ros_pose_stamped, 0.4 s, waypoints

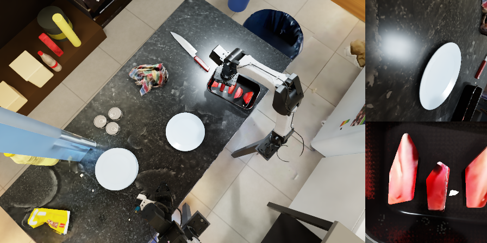R 384 -314 101, 3 0 -100, -91 -41 -3, 35. L 235 227 155, 59 -48 -65, 51 -41 76, 19. Camera 213 137 1143, 16 -16 -97, -71 -71 0
right_pose: {position: {x: 0.3838, y: -0.3136, z: 0.1011}, orientation: {x: -0.840, y: 0.542, z: -0.012, w: 0.008}}
right_gripper: {position: 0.0347}
left_pose: {position: {x: 0.2353, y: 0.2265, z: 0.1547}, orientation: {x: 0.819, y: 0.394, z: 0.177, w: 0.377}}
left_gripper: {position: 0.0188}

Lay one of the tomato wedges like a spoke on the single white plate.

right_pose: {position: {x: 0.3773, y: -0.3110, z: 0.0931}, orientation: {x: -0.841, y: 0.541, z: 0.005, w: -0.003}}
right_gripper: {position: 0.0344}
left_pose: {position: {x: 0.2328, y: 0.2245, z: 0.1614}, orientation: {x: 0.821, y: 0.385, z: 0.172, w: 0.385}}
left_gripper: {position: 0.0198}
